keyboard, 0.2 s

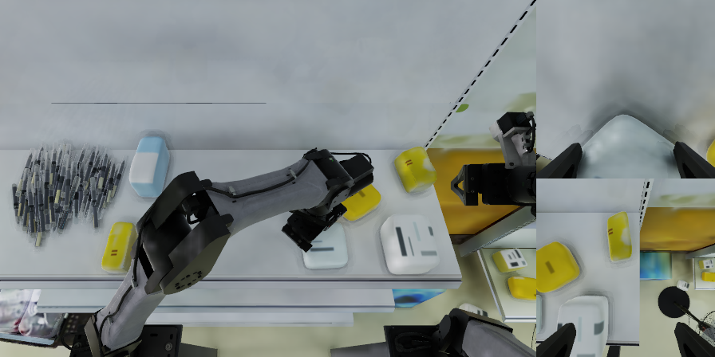R 390 514 275, -2 88 47, 100 1 1, 91. L 99 683 249, 3 100 -2, 72 -1 69, 84. Camera 715, 0 87 49, 100 0 0

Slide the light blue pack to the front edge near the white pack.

L> s1 x1
